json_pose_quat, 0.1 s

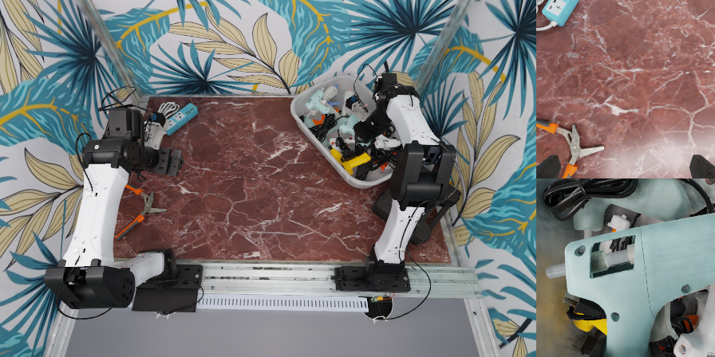R 428 -295 140, 21 14 -97, 59 -81 1, 28. L 268 292 250, 50 -10 -86, -20 -98 0, 91. Camera -167 -9 928, 49 2 -87, 2 -100 -2
{"right": {"position": [0.428, -0.295, 0.140], "rotation": [0.034, -0.943, -0.307, -0.124], "gripper": 0.028}, "left": {"position": [0.268, 0.292, 0.250], "rotation": [0.027, 0.959, -0.099, 0.265], "gripper": 0.091}}

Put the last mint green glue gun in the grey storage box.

{"right": {"position": [0.434, -0.288, 0.110], "rotation": [0.042, -0.946, -0.303, -0.113], "gripper": 0.049}, "left": {"gripper": 0.092}}
